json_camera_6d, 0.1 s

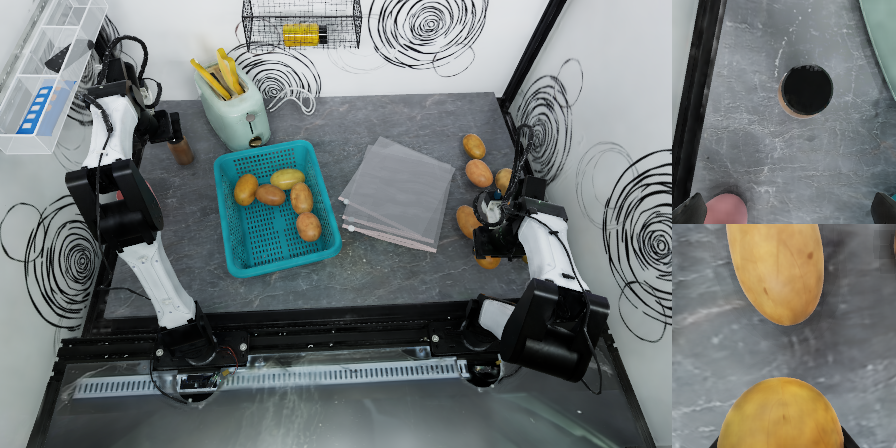R 354 61 918, -4 29 95, 100 -1 4, 55. L -437 -208 958, -11 10 99, 97 -22 13, 91. Camera 901, 1 -49 -87
{"right": {"position": [0.354, 0.061, 0.918], "rotation": [-0.019, -0.956, 0.294, 0.999, -0.007, 0.040], "gripper": 0.055}, "left": {"position": [-0.437, -0.208, 0.958], "rotation": [-0.229, -0.971, 0.067, 0.967, -0.219, 0.133], "gripper": 0.091}}

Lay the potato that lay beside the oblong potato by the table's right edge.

{"right": {"position": [0.351, 0.063, 0.941], "rotation": [-0.043, -0.969, 0.243, 0.998, -0.028, 0.064], "gripper": 0.018}, "left": {"position": [-0.437, -0.208, 0.958], "rotation": [-0.229, -0.971, 0.068, 0.967, -0.219, 0.132], "gripper": 0.091}}
